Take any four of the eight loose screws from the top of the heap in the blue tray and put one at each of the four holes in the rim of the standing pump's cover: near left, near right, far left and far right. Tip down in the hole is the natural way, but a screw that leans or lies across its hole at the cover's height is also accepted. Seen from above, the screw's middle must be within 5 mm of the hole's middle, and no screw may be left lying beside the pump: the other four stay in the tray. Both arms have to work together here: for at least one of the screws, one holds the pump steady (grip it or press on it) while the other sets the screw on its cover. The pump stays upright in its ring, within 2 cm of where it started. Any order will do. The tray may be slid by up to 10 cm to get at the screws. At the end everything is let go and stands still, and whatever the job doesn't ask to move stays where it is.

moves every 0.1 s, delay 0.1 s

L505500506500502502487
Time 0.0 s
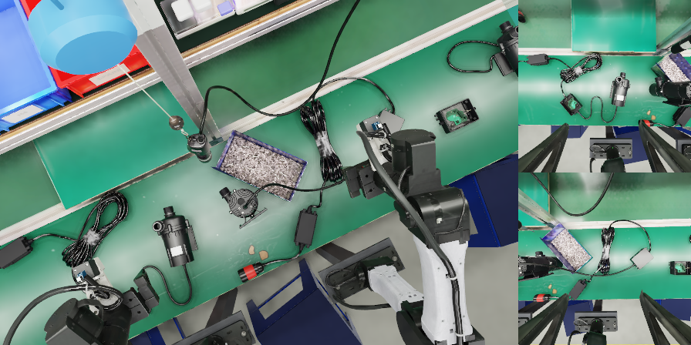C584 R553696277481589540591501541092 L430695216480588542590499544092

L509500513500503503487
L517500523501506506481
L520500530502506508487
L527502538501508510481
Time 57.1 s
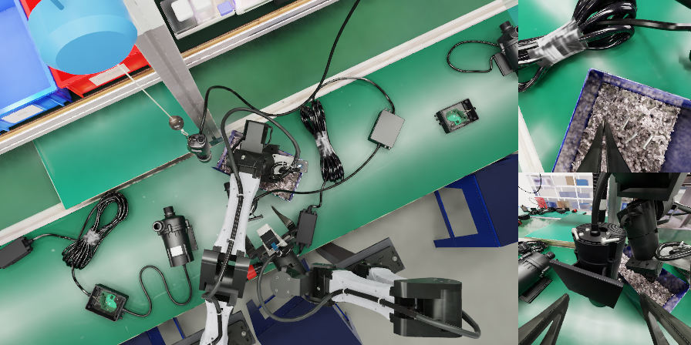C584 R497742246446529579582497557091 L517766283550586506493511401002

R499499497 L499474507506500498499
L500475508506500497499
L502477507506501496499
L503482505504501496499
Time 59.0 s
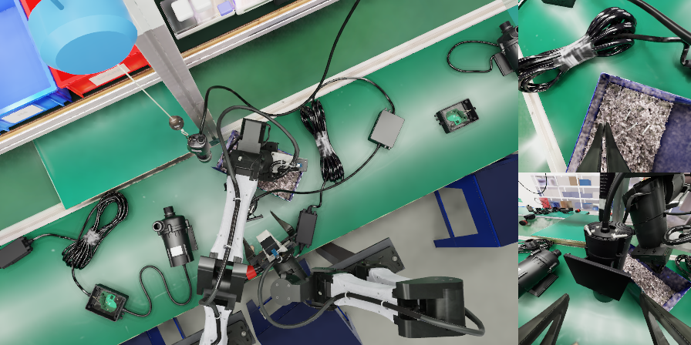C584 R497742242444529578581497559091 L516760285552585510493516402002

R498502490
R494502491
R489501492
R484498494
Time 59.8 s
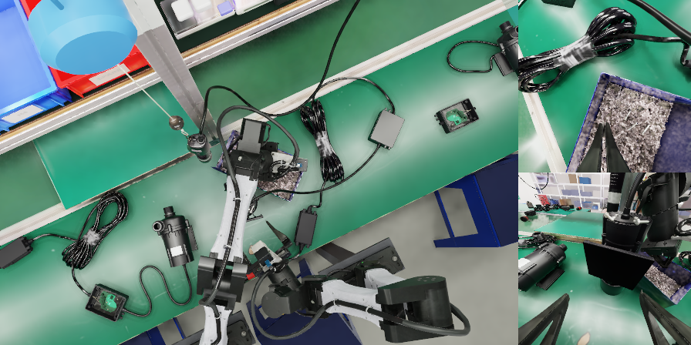C584 R493745237445530578581496559091 L516760285552585510493516402002

R488496505
R490496507
R491496508
R493497508
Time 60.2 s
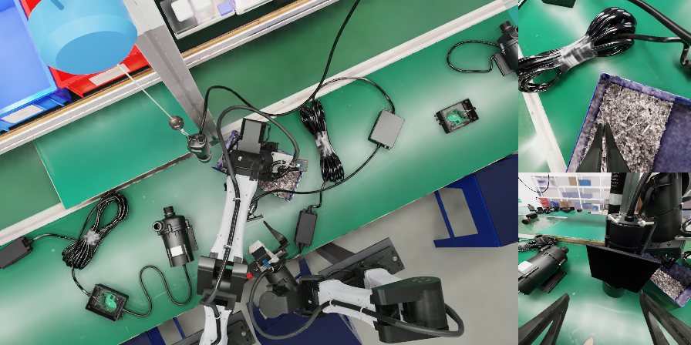C584 R492745237445529578581498558091 L516760285552585510493516402002

R494498507
R496499507
R497499507
R498500507
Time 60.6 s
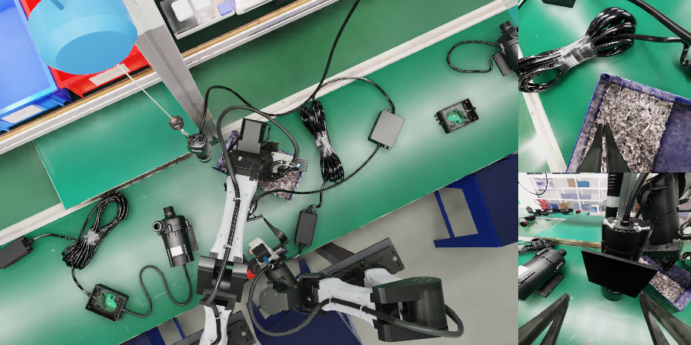C584 R492744239446528579582498557091 L516760285552585510493516402002

R500500507
R501500508
R501501508
R501501508
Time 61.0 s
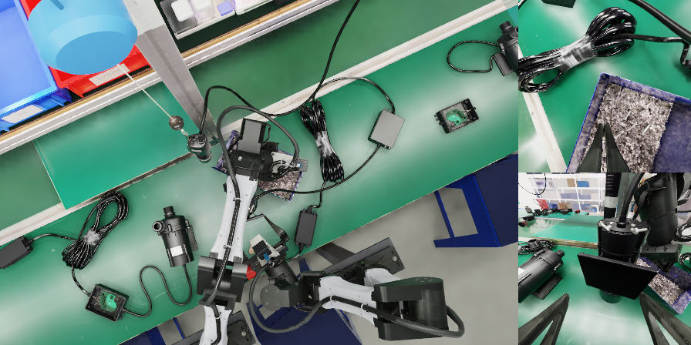C584 R492744241446528579582498557091 L516760285552585510493516402002

R501501508
R500501506
R498501505
R498501503
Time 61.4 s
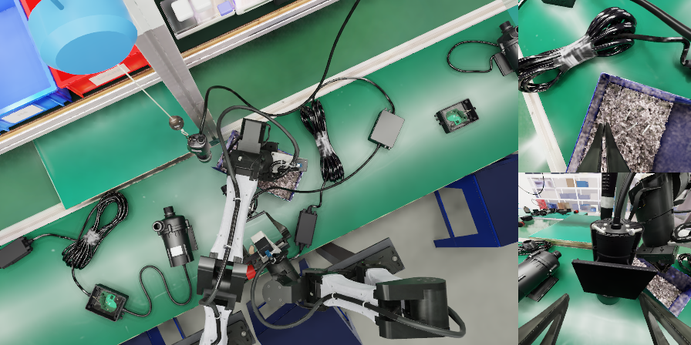C584 R493744242446528579582498557091 L516760285552585510493516402002

R498501503
R498501502
R498501502
R501501500
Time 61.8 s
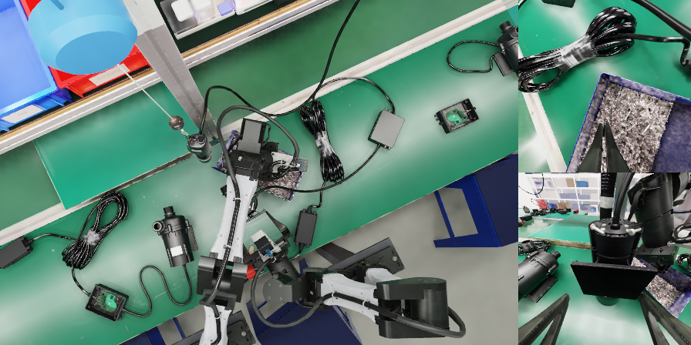C584 R493744243446528579582498557091 L516760285552585510493516402002

R504500498
R507500499
R509500500
R509502501
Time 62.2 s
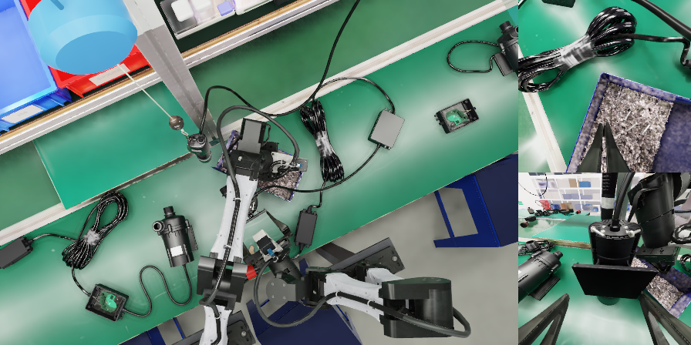C584 R494743243444528578581499559091 L516760285552585510493516402002

R508502502
R506503503
R506503503
R504503502
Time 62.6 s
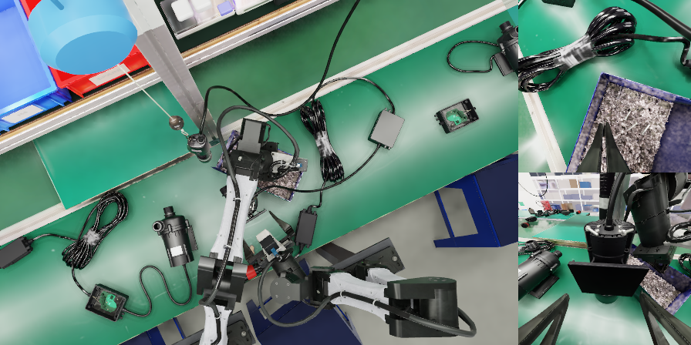C584 R496743243444528578581500559091 L516760285552585510493516402002

R503502502
R503502502
R503502502
R503502501
R503502501
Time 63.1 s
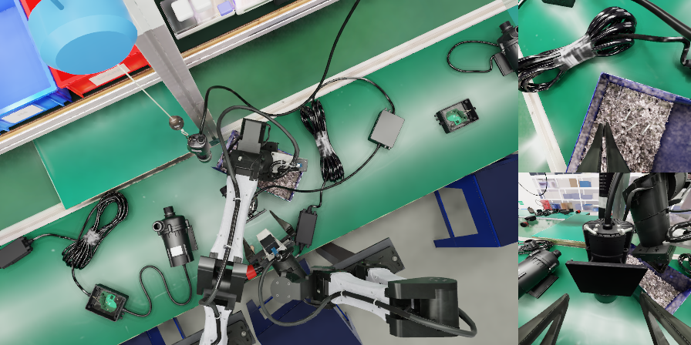C584 R496743243444529578581499559091 L516760285552585510493516402002

R502501501
hold
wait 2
R501499501500502500500 L495494502502499502499
R500500500500503499500 L490487504504498504499
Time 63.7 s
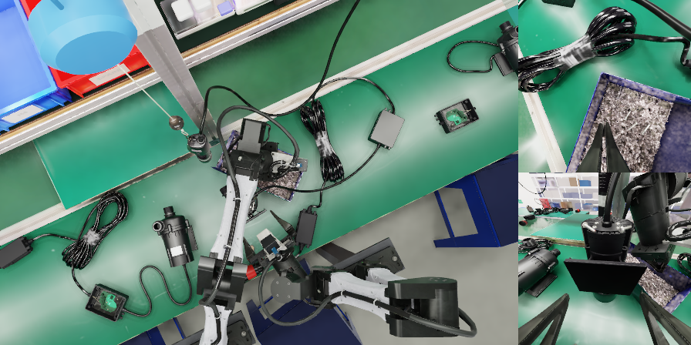C584 R497744243444529578581498559091 L516760285551585510493516402002

R499498500500504501500 L482475508508496507499
R496495499499505503500 L475462511512495510499
R494494499499505503500 L466442514516493514499
R491493498499504504500 L460428515520492518499
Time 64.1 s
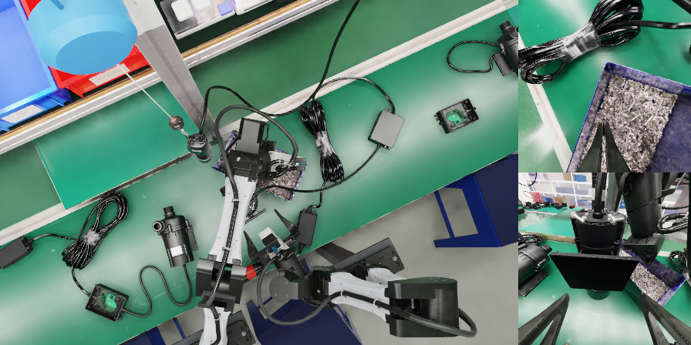C584 R499746244449531581583494555091 L512757287545588515494520402002

R489492498499502505500 L458419516522492521499
R490493498499501504500 L458414517524491523499
R490494498499500504500 L460413511523493522499
R489494498499500504500 L461416504521494522499
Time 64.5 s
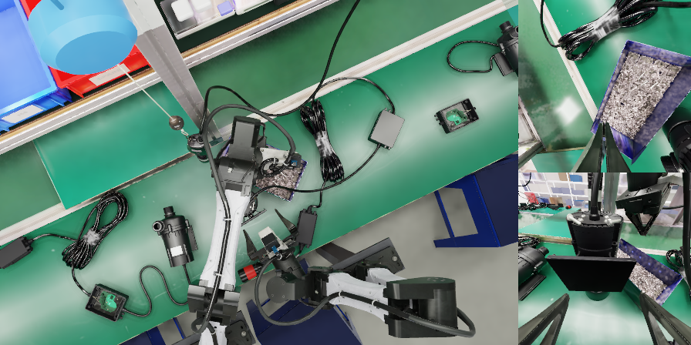C584 R499745245451531582585495552091 L501738290525591533496535407002

R489494499499500504500 L467426496517496518499
R488493500499500504500 L473435490514498514499
R487493502499500504500 L480449484510501509499
R486493502499500504500 L484458482508503505499
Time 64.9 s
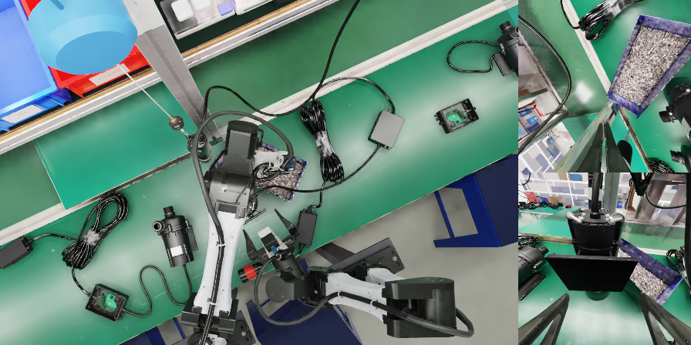C584 R499746245452531582585494552091 L492720289509589545492546412002

R486493503499499504500 L488468477505505501499
R486494504500499503500 L490479473501506499499
R485494504499498503500 L494488471499508496499
R485496503 L499493470498509493499
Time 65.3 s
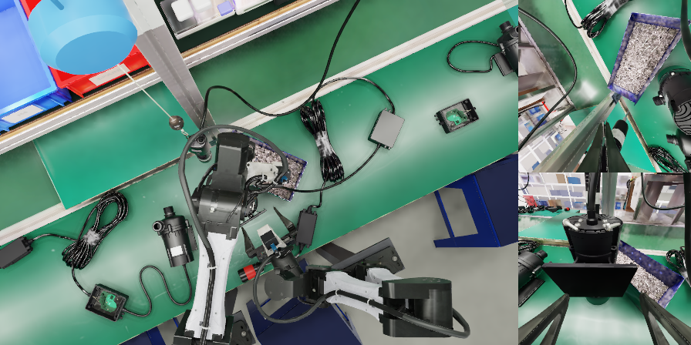C584 R498745247453530583586496551091 L489713283510588547488548413002

R484495502499497502500 L502496469497510490499
R485494503499498502500 L504497470498511488499
R486494503 L506499472498512487499
R487494504 L507500474498512486499
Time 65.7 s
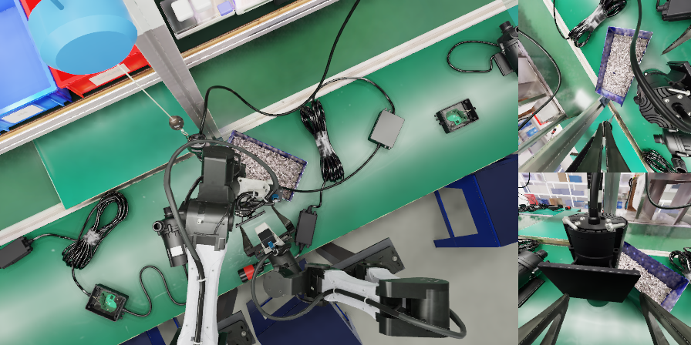C584 R497745247451531582585496552091 L487715273520590539485542411002

R489494503 L509500479499511486499
R490494503 L509500482500510487499
R490494503 L509498485501510488499
R491493503 L508497486501509488499
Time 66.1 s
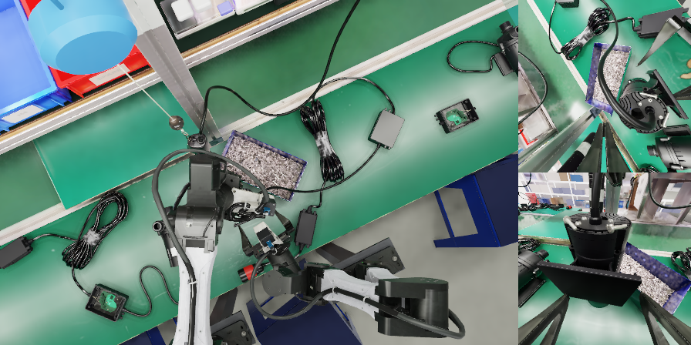C584 R496746247451531581585496553091 L488719267534589531483538409002

R491493502500500503496 L508496488502508489499
R493494502 L508496489502507490499
R495496501500500502493 L507495491502507490499
R497497501500500501495 L506494493502506491499
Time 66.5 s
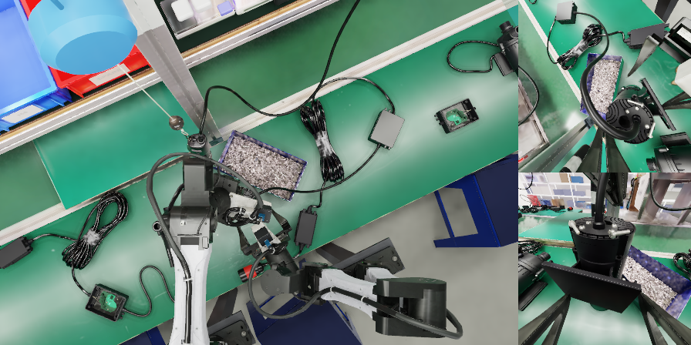C584 R494745248450531581585497553087 L490722264543586526481537409002

R499498501501501501493 L505495494502506491499
R500499501501501501495 L506498494501506492499
R501500501501501500494 L506500494500505493499
L505501494499505493499
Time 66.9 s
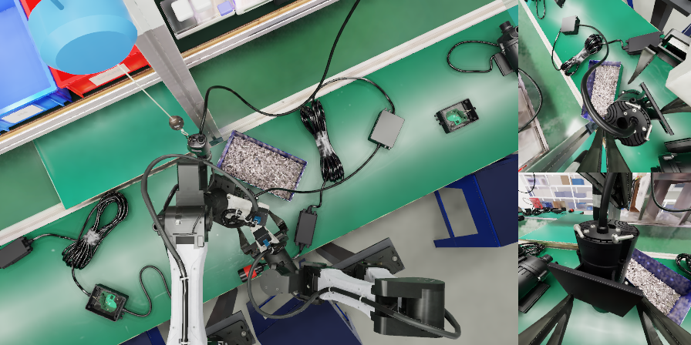C584 R493744248449530581584498554078 L490721263550583525479539410002

R502500501 L504503495499504494499
L503505496499504494499
L504506497498503495499
R502500500 L503507497497503495499
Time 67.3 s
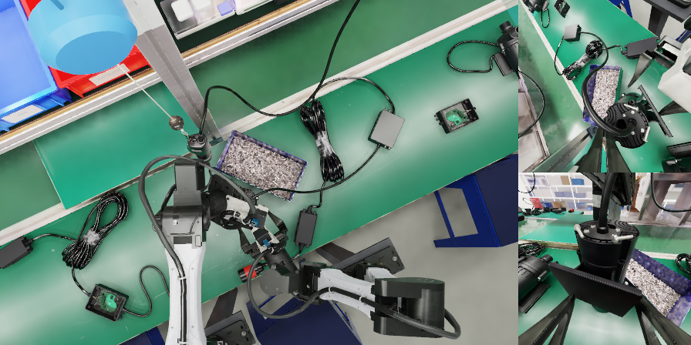C584 R493744248449530581584498554076 L491721262554581523478541411002

L503507497497502496499
L502505498498502497499
L501503499499501497499
L501502499
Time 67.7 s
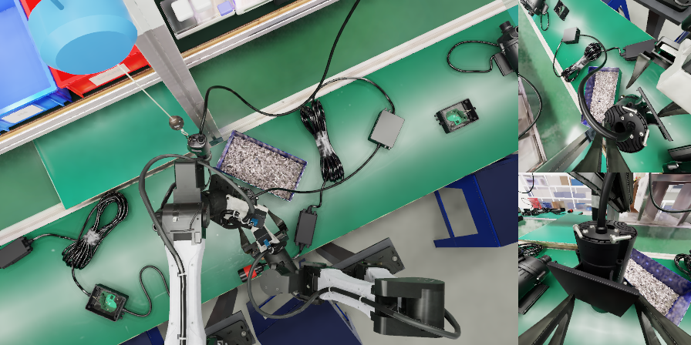C584 R493744248450529582585498553076 L492722262556580521478540411002

L501503499
L501503499
L501503498
L500502499
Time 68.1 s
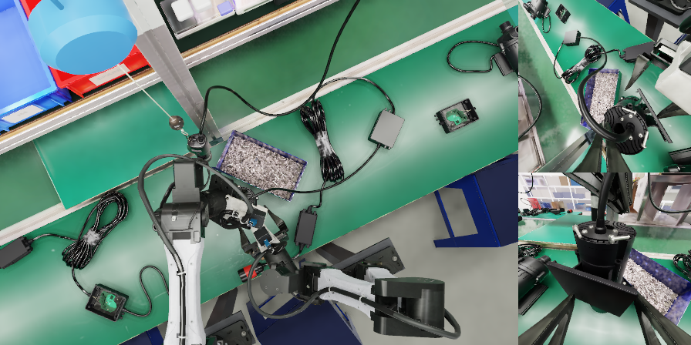C584 R493744248450529582585498552076 L492722262558579521478540411002

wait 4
R501501499
R502501498499500500507
R502501497499500500507
R502500497499500501509
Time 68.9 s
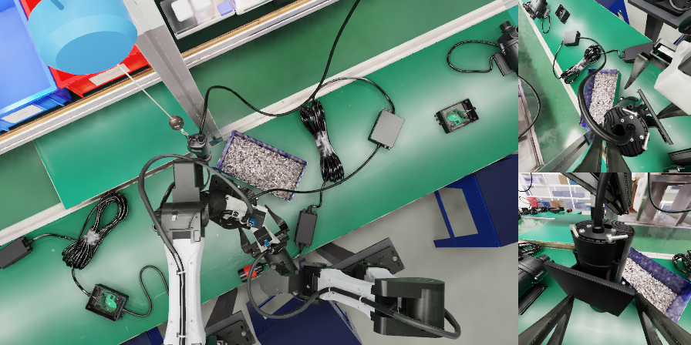C584 R494744248451530582585496552080 L492722262558579520478539411002

R501498495499499502505
R499498494499499502507
R496498492499498503505
R493498491498498503500
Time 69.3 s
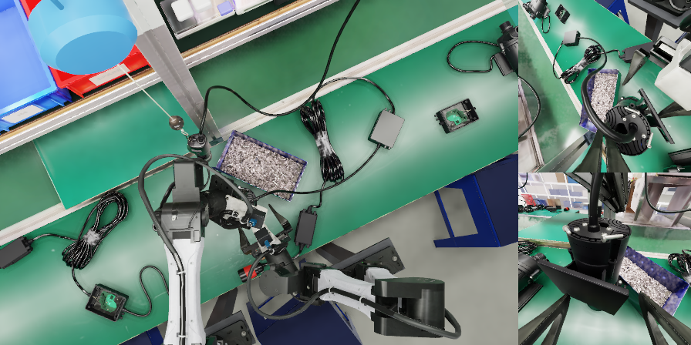C584 R495744248453529583586494550090 L492722262558579520478539411002

R490499490498497503500
R488499491498497503500
R486499491498497503500
R486499492497497503500
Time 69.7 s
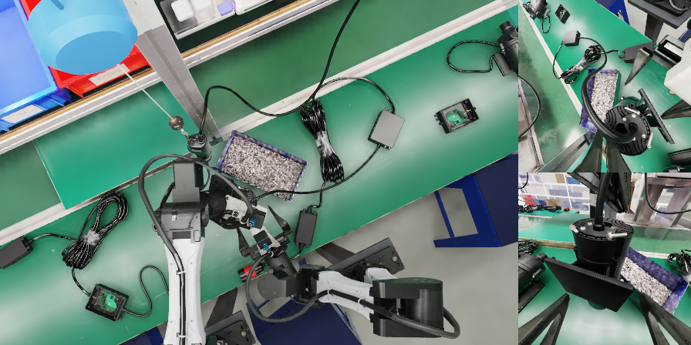C584 R494744247453529584586494550091 L492722262558579520478539411002

R487498493497497503500
R489499494497497503500
R491500494498497502500
R492501494498497502500
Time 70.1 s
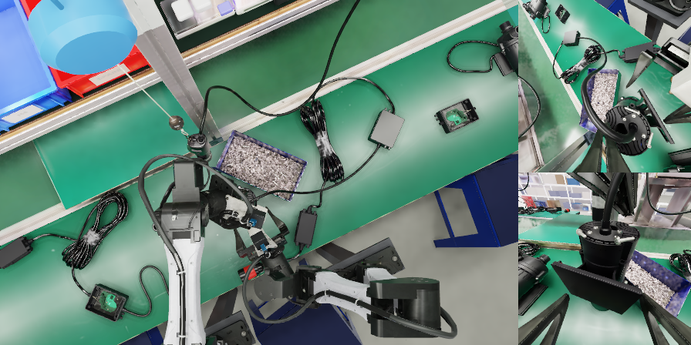C584 R493744247454529584587495550091 L492722262558579520478539411002

R492500493498497502500
R492500494498496502500
R493500495498497502500
R495501496498497501500
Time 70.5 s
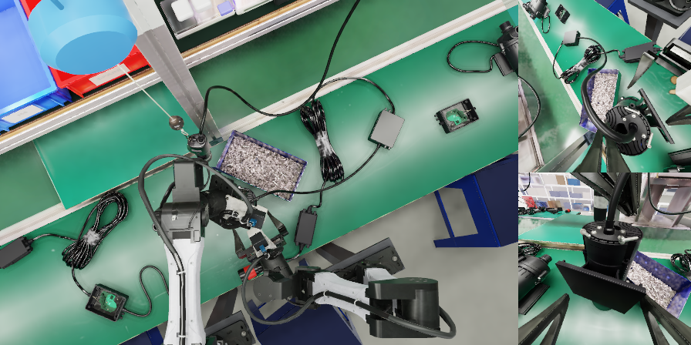C584 R492744246453529583586496550091 L492722262558579520478539411002

R495501496498497501500
R496501497
R498500499
hold
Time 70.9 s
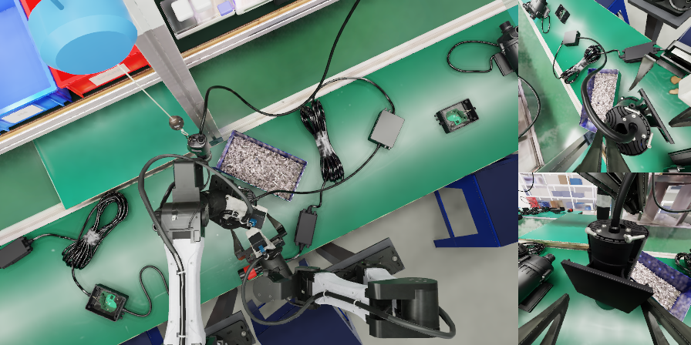C584 R491744245451530582585497552091 L492722262558579520478539411002

hold
hold
hold
hold
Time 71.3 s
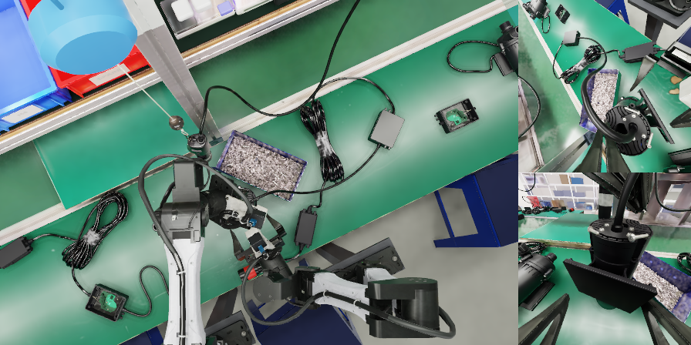C584 R491744245450530581585497553091 L492722262558579520478539411002

R503499497
R505500494 L499500501
R508499490 L498499501
R512498488 L498499501
R514497489501503502500 L498498502
R515498491501504502500 L499497502
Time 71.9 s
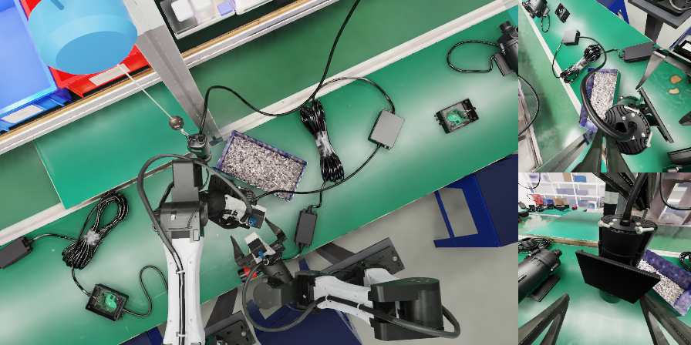C584 R491744241448531580583497555091 L491723262558579520478538410002

R513500493501504501500 L499496503
R510500495501504501500 L499496503
R504499497501504501500 L500495503
R499497498501504502500 L500494504503501500500
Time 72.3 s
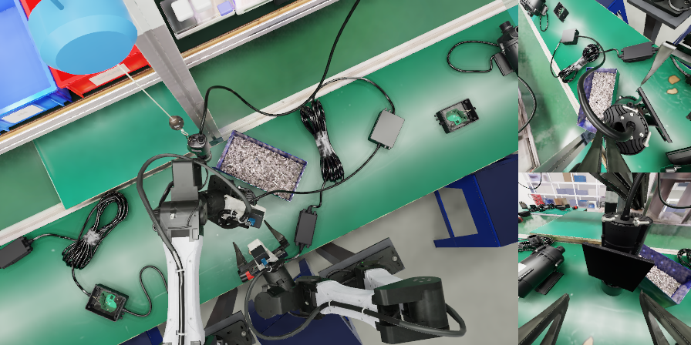C584 R492745237449531580584497555091 L491723261558579519479537410002

R495496499502503502500 L500494503503501500500
R494499500502503500500 L500494503503501500500
R496501502502503499500 L500495503
R496499504502503500500 L500496502
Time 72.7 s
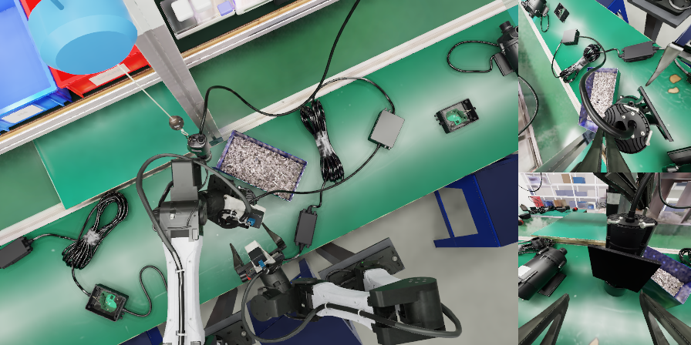C584 R490744236449531580584498554091 L491723262558579520478539410002

R499500506502502500500 L500498501
R500500507502502499500
R501501508502502498500
R502502510502502497500
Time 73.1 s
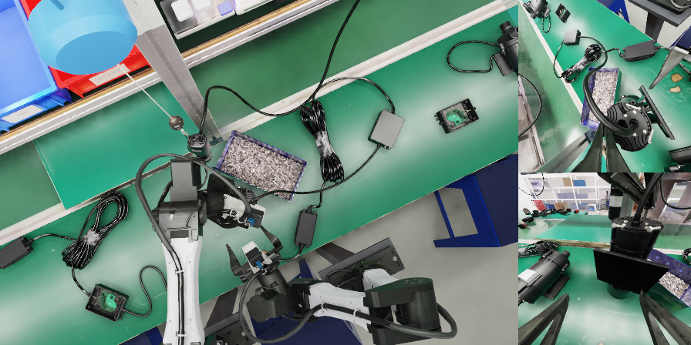C584 R488743236448529580584500554091 L491722262558579520478540411002

R503502510502502498500
R505503509501501497500
R507505509501501496500
R508505509501501496500
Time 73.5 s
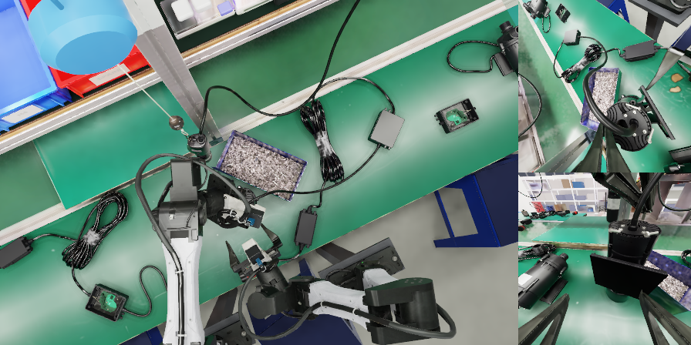C584 R488743238449529581585501553091 L491722262558579520478540411002

R509505509501500497500
R510505509501500497500
R512506510501501496500
R513506510501501496500
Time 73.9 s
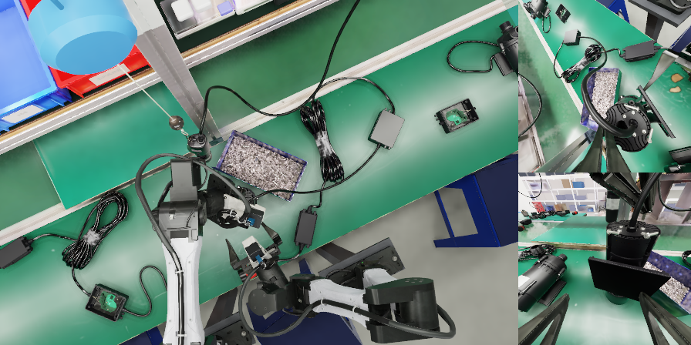C584 R488743240449529581585501553091 L491722262558579520478540411002

R513505510501501497500
R513505511501501497500
R513506511501501496500
R512506511501500496500
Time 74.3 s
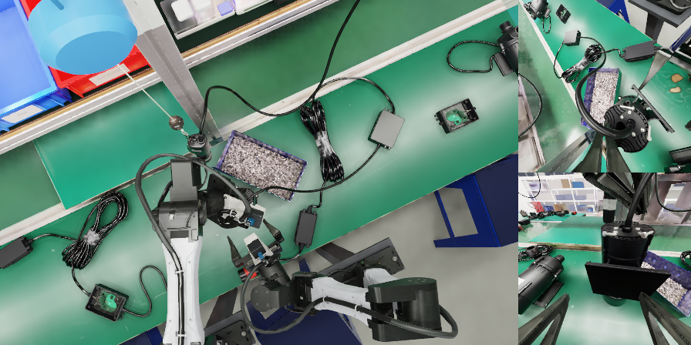C584 R489743241449529581585501553091 L491722262558579520478540411002

R511506509501500496500
R510506507501500496500
R509506505501500497500
R508505504
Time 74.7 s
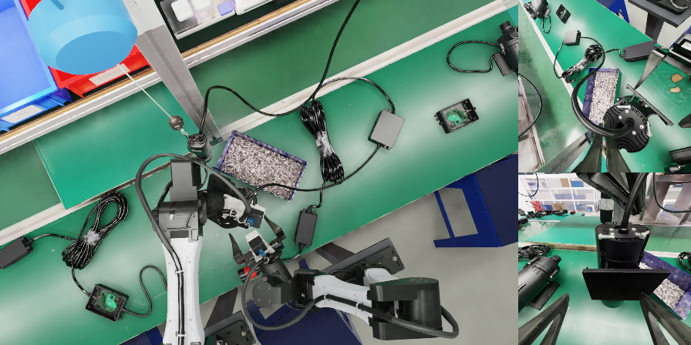C584 R490743243449529581585500553091 L491722262558579520478540411002

R509505504500500497500
R509505504500500497500
R509505502
R509504499
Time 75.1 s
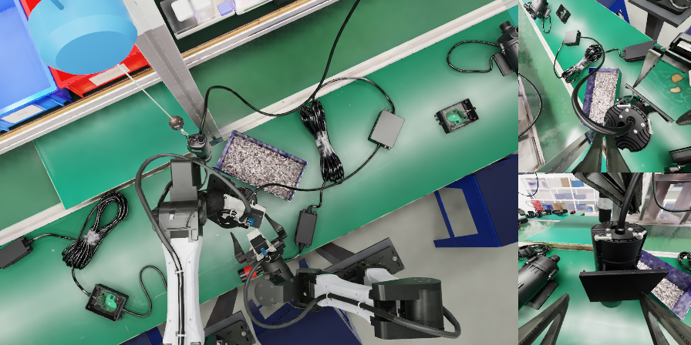C584 R491743244449529581585500553091 L491722262558579520478540411002

R510502498
R511501497
R510501498
R510501499
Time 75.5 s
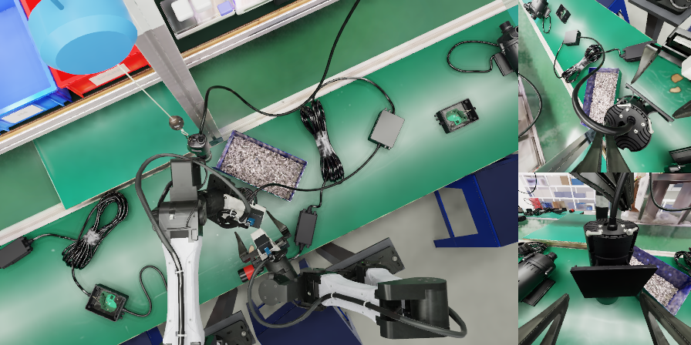C584 R494744244450530581585499553091 L491722262558579520478540411002

R508501501
R506501502
R503502502
R501502502
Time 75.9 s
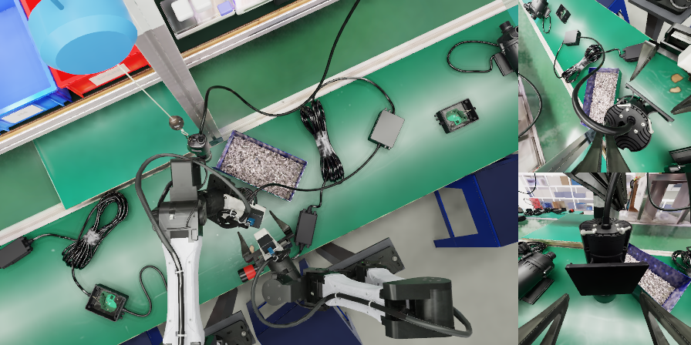C584 R495743244450530581585499553091 L491722262558579520478540411002

R501502502
R501502501
R501503501
R501503500
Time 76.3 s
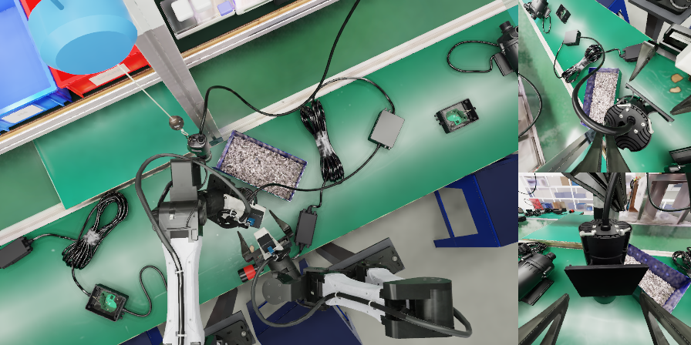C584 R495743244449529581585499553091 L491722262558579520478540411002

R502503500
R502503500
R502503500
R501502500
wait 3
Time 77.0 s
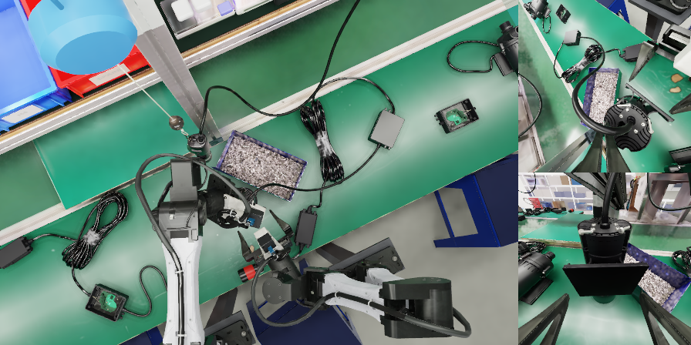C584 R495744244450530581585498553091 L491722262558579520478540411002

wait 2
R500500501
R499500502
R499500503
R498499504
R498499503
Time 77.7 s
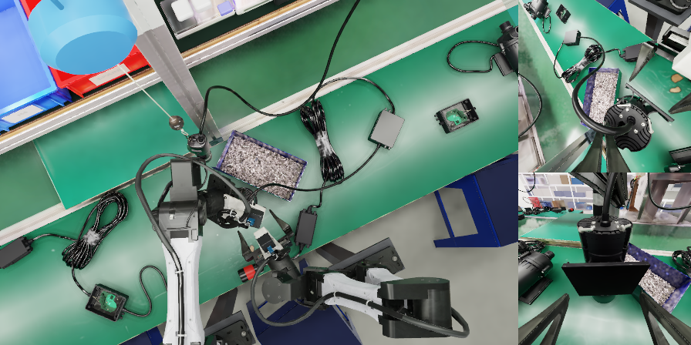C584 R495744245450530581585498553091 L491722262558579520478540411002

R498499502
R498498501
R498498501
R498498501
R498498501
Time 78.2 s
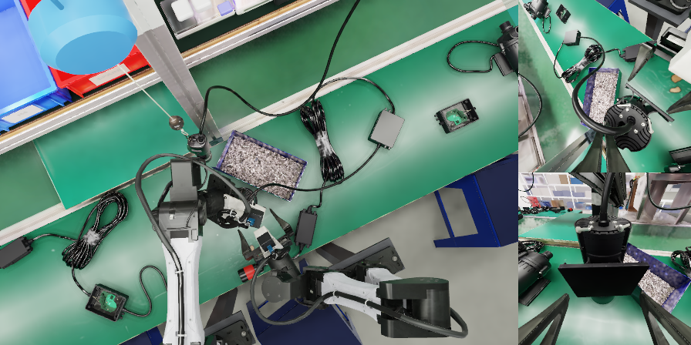C584 R496744245451530582585497552091 L491722262558579520478540411002

R498498500
R498498499
R498498499
R498498500
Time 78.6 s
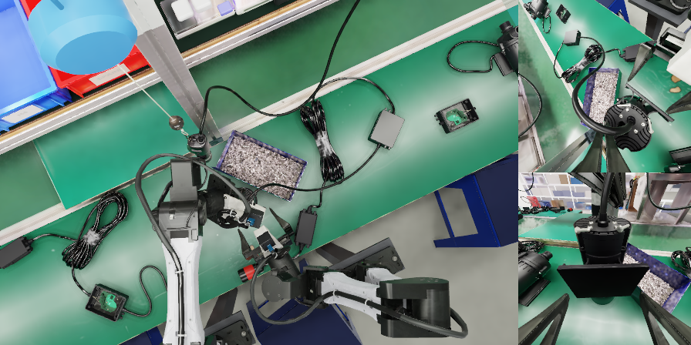C584 R495744245450530581585497553091 L491722262558579520478540411002

R498498500
R498498500
R499498500
R498497501
R497497501
R496497502
R495497502
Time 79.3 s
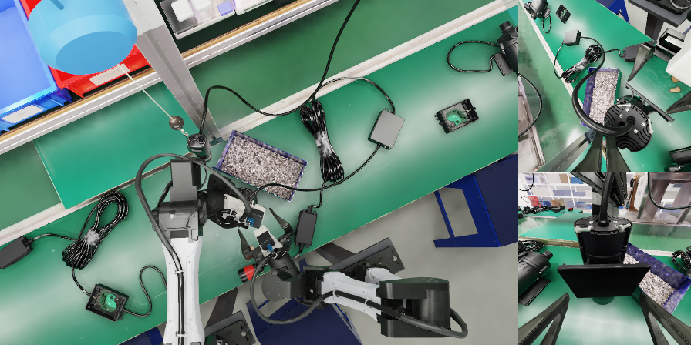C584 R495745246450530581585497553091 L491722262558579520478540411002

R495497503
R494497503
R494498504
R493498504
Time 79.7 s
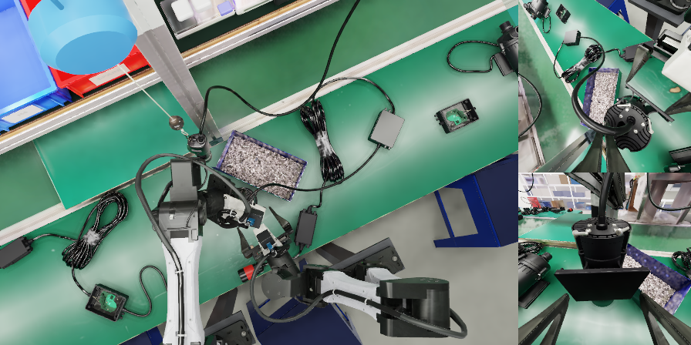C584 R495744247450530581585498553091 L491722262558579520478540411002

R493499504
R493499503
R494499503
R494499503
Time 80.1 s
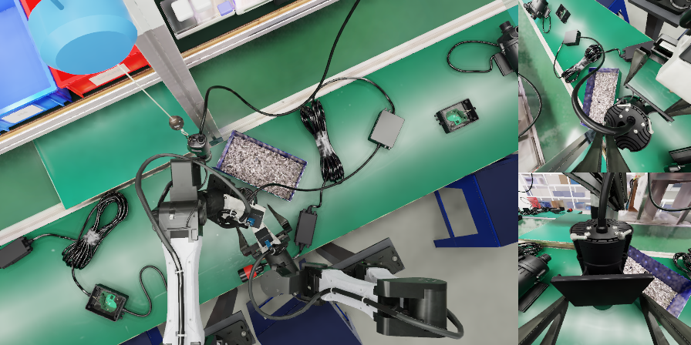C584 R494744248450530581585498553091 L491722262558579520478540411002

R494499502
R495499501
R496499500
R496498500
